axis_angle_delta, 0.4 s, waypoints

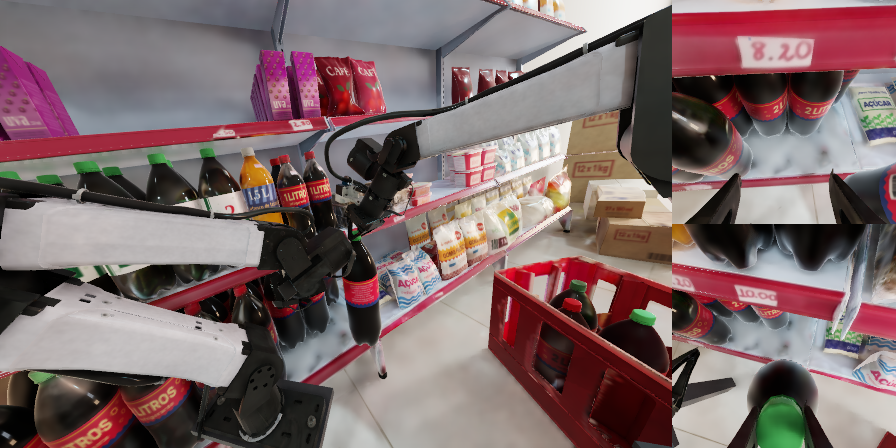R 304 165 406, 29 56 -78, 83 -54 -8, 28. L 197 309 320, 63 52 -58, 63 -78 0, 61. Camera -148 68 590, 91 29 -30, 25 -95 -18

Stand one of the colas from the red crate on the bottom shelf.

right position: 2.7 -0.3 0.4; rotation: -0.25 -0.65 -0.71 7.9; gripper: 0.0
left position: 0.0 0.0 0.0; gripper: 6.0
